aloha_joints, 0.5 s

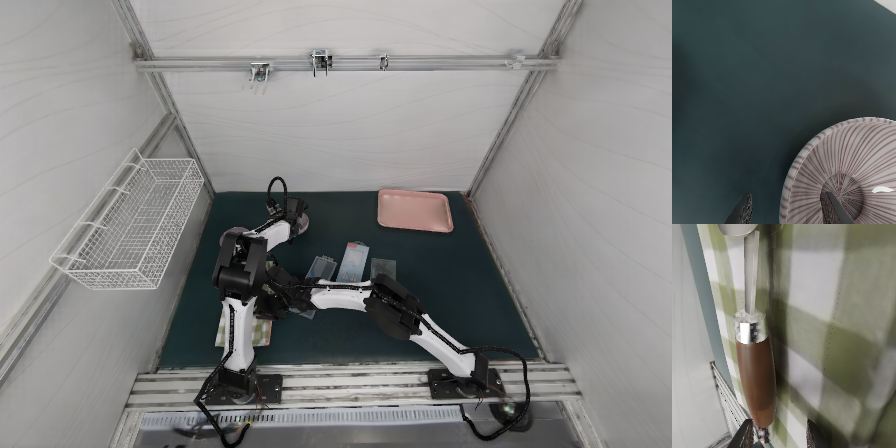R joints 67 144 110 -8 -23 73, 202 308 31, -9 79 -61, 1 -61 -79, 30. L joints -14 123 87 -19 -27 -43, 527 247 56, 60 31 -74, 56 -82 11, 40. Camera -136 63 877, 64 -2 -77, -2 -100 0
[-0.242, 2.148, 1.511, -0.328, -0.469, -0.749, 0.43, 1.164, 2.516, 1.922, -0.136, -0.407, 1.279, 0.32]

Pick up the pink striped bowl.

[-0.238, 2.154, 1.503, -0.328, -0.464, -0.746, 0.45, 1.087, 1.984, 1.066, 0.271, -0.317, 1.318, 0.34]
